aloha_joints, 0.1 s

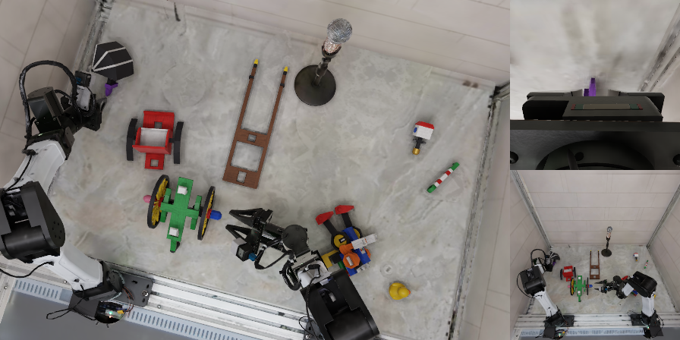R joints 40 116 30 71 -41 -44, 235 43 74, 12 97 -19, -83 -1 -55, 42. L joints 29 116 66 -1 24 26, 460 477 41, 70 -9 -71, 11 99 -2, 28. Camera 236 -15 1139, 13 3 -99, 24 -97 0
[0.507, 2.022, 1.155, -0.013, 0.415, 0.446, 0.31, 0.705, 2.017, 0.516, 1.244, -0.721, -0.769, 0.46]

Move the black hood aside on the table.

[0.504, 2.032, 1.149, 0.021, 0.430, 0.440, 0.30, 0.705, 2.017, 0.516, 1.244, -0.721, -0.769, 0.46]
